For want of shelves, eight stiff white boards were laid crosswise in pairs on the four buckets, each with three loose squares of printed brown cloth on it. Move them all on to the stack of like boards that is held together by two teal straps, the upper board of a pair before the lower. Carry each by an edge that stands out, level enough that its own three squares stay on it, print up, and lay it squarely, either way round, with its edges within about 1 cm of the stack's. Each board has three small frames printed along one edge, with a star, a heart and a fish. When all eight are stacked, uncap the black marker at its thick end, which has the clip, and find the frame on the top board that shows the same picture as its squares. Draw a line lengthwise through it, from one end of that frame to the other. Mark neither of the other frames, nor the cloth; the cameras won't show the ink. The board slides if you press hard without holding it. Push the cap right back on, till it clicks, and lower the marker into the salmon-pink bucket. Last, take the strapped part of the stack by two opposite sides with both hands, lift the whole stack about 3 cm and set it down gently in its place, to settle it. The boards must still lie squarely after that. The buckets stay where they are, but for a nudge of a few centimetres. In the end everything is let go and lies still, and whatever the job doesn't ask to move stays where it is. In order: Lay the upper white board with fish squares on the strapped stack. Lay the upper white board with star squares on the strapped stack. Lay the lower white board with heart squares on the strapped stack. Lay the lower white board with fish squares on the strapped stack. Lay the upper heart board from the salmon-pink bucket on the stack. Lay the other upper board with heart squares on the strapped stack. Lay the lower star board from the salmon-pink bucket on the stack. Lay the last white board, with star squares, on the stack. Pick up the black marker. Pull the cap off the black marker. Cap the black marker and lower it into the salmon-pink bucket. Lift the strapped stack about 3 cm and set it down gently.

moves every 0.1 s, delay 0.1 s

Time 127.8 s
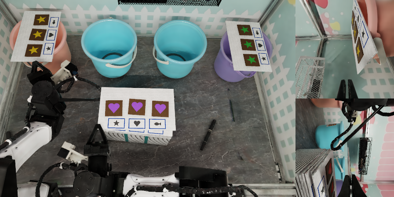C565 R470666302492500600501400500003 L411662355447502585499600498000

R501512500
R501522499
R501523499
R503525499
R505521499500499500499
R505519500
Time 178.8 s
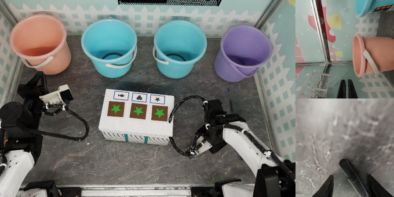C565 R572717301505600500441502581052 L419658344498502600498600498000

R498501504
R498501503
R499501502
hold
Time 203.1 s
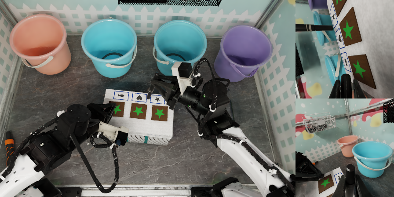C565 R513646335413503549549516586014 L480667318549552571470586458016

R504490500504501502490
R503492499503500501490
R502495499
R501497498
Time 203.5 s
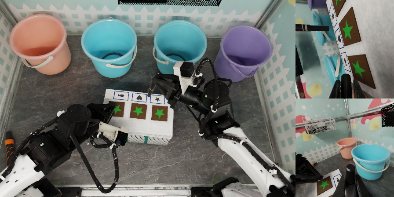C565 R514645335413500550550514586014 L480667317549552570470586458016

R500498499
hold
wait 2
R500503500 L500506500
R500506500 L500511500
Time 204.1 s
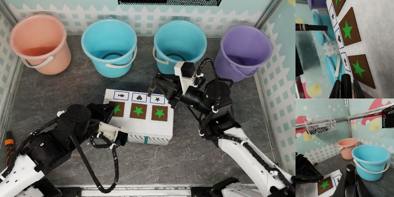C565 R514644335413500550549514586014 L480668317548552570470585457016

R500508500 L500513500
R499511500 L501508502
R499511500 L502506502502500499490
R499511501 L500509500500500500490
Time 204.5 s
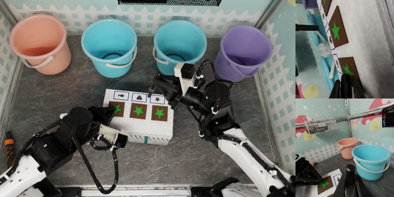C565 R514645334413499550549513586014 L479673317548554569469584456016

R499511502 L499511498498500502490
R499511502 L497514496496500503490
R498512502 L496517495495500504490
R498513503 L495519494494500505490
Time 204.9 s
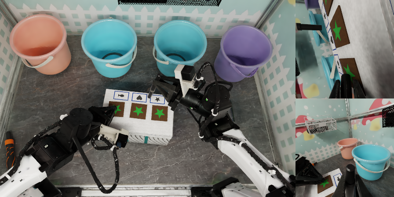C565 R514646334413498549549513586014 L480673317548552570470585458016

R498513503 L495521493494500505490
R498515503 L495521493494500505490
R498516503 L495521494494500505490
R499515503 L494521493493500505490
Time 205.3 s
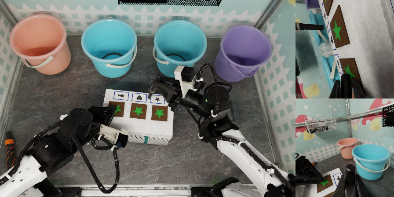C565 R514647334413498549549512586014 L480673317548552571470586458016

R499512503 L494521493493500505490
R499510503 L495521493493500505490
R498509503 L495521493493500505490
R499510503 L494521493493500505490
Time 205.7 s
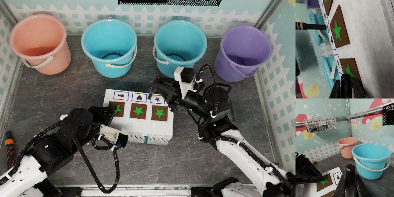C565 R514648334413498549549512586014 L480673317548552571470586458016

R499510503 L495520494494500505490
R499509503 L495520494494501505490
R499505502 L495519494494501505490
R500504501 L495519494494500505490
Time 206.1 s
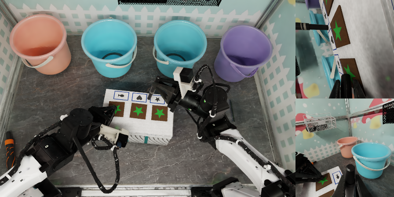C565 R514650334413499549549513586014 L480673317548551571471586458016

R500504501 L496519493494501505490
R500504501 L495519493494501505490
R500504501 L495519494494501505490
R500504501 L495519494494501505490
R500504501 L495519494494501505490
R500504501 L496519493494501505490
R500504501 L496519493494501505490
R500504501 L496519493494501505490
R500503501 L495519494494501505490
R500503500 L495519494494501505490
R500503500 L495519493494501505490
R500503500 L496519493493501505490
R500503500 L495519493493501505490
R500503500 L495519494494501505490
R500503500 L495519493493501505490
R500503500 L496519493493501505490
R506503500499498500490 L496519493493501505490
R512503499499496499490 L496519493493501505490
R517503498499494499490 L495519493493501505490
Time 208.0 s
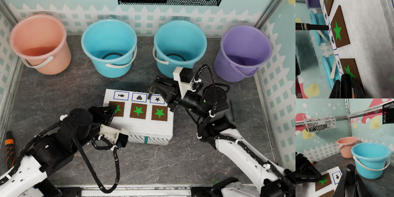C565 R514650334413498549549513586014 L480673317548551571471586458016

R520504496499492499490 L495519493493501505490
R519504494499492499490 L496519493494501505490
R518504492499491499490 L496519493494501505490
R516504491499491499490 L496519493494501505490
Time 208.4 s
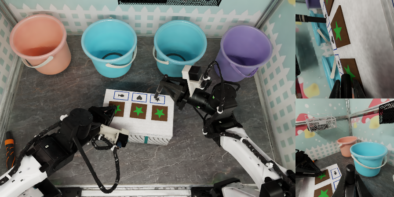C565 R521650335411499547546513588014 L480673318548551571471586458016

R514504491499492499490 L495519493493501505490
R511504491499492499490 L495519493493501505490
R507504492499494499490 L495519493493501506490
R506504492498494499490 L496519492494501505490
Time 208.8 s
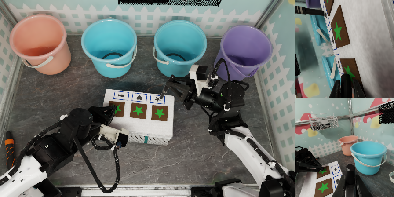C565 R525650335410499543543512590014 L480673318548551571471586458016

R507504493498495499490 L496519492494501505490
R509504493499495499490 L495519493493501506490
R510503493499495500490 L495519493493501506490
R508503494499496500490 L495519493493501506490
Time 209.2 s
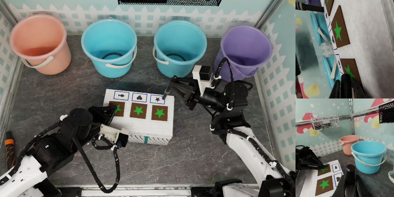C565 R528650335409499541541512591014 L480673318548551571471586458016

R505503494498496500490 L495519493494501506490
R502504494498496500490 L495519493494501505490
R502504495498497500490 L495519493493501505490
R501503495498497500490 L495519493493501506490
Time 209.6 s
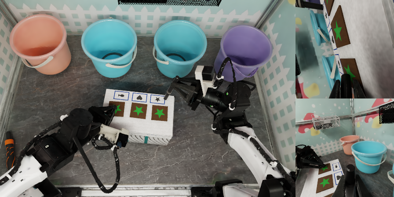C565 R529650334408499540540512591014 L480673318548551571471586458016

R501504495498497500490 L495519492493501506490
R501504496498497500490 L496519492493501506490
R500503496 L495519493493501506490
R500503497 L495519493493501506490
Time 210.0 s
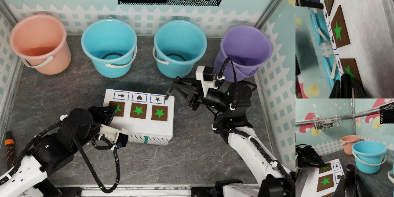C565 R529650334408499539539511592014 L480673318548551571471586458016

R499503498 L495518493494501505490
R499503498 L495518493494501505490
R499502498 L495519493493501506490
R499496497501499500490 L495519493493501506490
R499489496504499500490 L495519492493501506490
R499475491509500501490 L495517493494501505490
R499462486514500502490 L496515493494501505490
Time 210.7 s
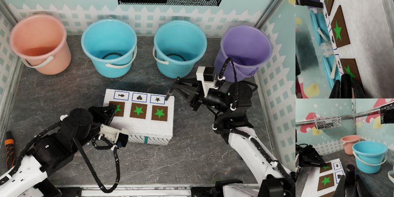C565 R530650333408499538538511592014 L480673318548551571471586458016

R499462487514500502490 L496515494494501505490
R498455491512501504490 L498503497498501501490
R497452496509502505490 L501491500502500498490
R496454504502503506490 L502476501506501495490
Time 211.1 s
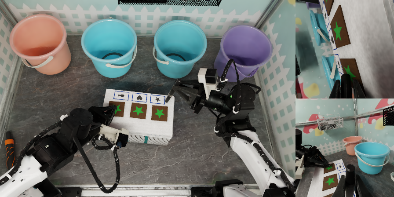C565 R530647330407498537537512592014 L480673318548551571471586458016

R494454510499505507490 L502463502510501492490
R494457512499505507490 L501456503511500490490
R493462517494506508490 L501447504513501489490
R493464522490506509490 L502439506514502489490
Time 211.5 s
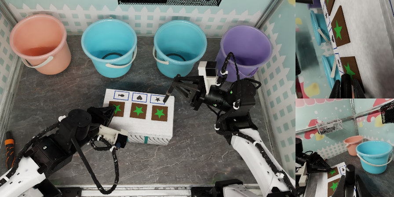C565 R528644332408499538537523590014 L479672317548551571471586458016

R491467525487507510490 L501440509516503488490
R490469525486507511490 L500443513518504487490
R489473523486508513490 L498448512524505483490
R488476522487508514490 L499449510529506480490
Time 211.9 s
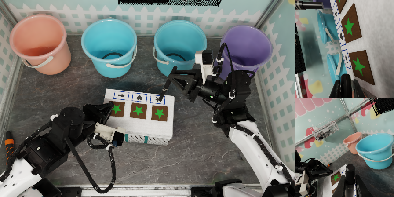C565 R525644338409503541538548579014 L478667318551545573475589462016

R488477522488509516490 L500450508532507479490
R488476522490510516490 L501442508534507477490
R488473522491510517490 L505437512533507479490
R488471522492510518490 L508435512531506481490
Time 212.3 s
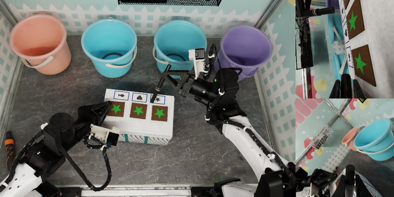C565 R521650343411507545536572559014 L476668320558529576485596474016

R488470523493510518490 L514437514527505485490
R488470523493511518490 L515445515522503488490
R488469523493511519490 L512450513519502490490
R487466524494511519490 L509450511517501491490
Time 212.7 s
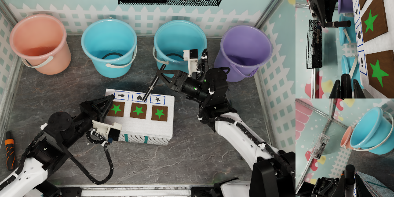C565 R517657347414510550531588536014 L479665324563517576492598484016

R487465525494510520490 L506447507517500491490
R487464526494510520490 L504446505517500491490
R487463526494510520490 L503447503517500491490
R486462525494510520490 L502450504516500492490
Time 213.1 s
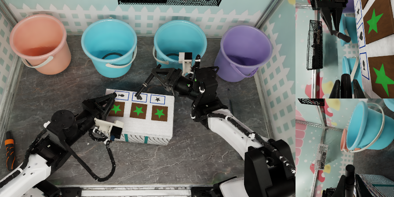C565 R514662352417514554523597510014 L480665326563515576493599486016

R485461523496509519490 L502451503515500492490
R484461520498508517490 L502452503515500493490
R487458517503507514490 L501457502513500493490
R488456512508505512490 L500468501511500495490
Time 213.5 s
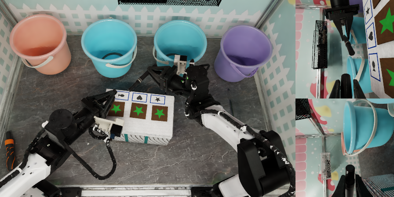C565 R510666355419516556512599489015 L480659327563509577496600492016

R489455509511504510490 L500480499507500497490
R488455508513503508490 L499488499505500498490
R486454507514502508490 L499493499
R489454508515502507490 L500497500
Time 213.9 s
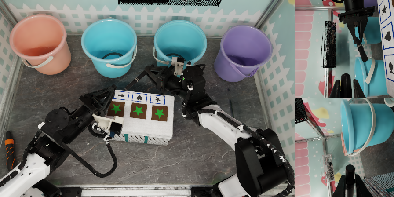C565 R508666355419517557509598483015 L481653327564502577499600499016

R489453507515502507490
R489452507516501507490 L500502500
R490452507516501507490 L500503500
R491452508517502506490 L500503500
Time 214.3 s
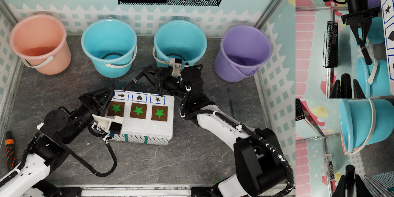C565 R506667354419517556508598481015 L481652327564499577500600501016

R493453508517502506490 L500503500
R493453509517502506490 L500503500
R494453509517502506490 L500503500
R494452509517502506490 L500502500
R495456508516502506490 L500502500
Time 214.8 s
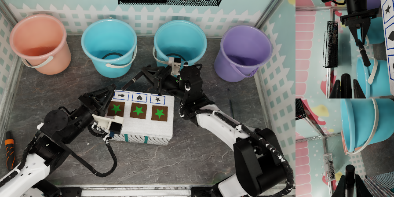C565 R505664355419515556507598483015 L481652327564499577500600501016

R497467505513502505490 L500502500
R499479502509501503490 L500502500
R500487501506501502490 L500502500
R500492500504500501490 L500502500
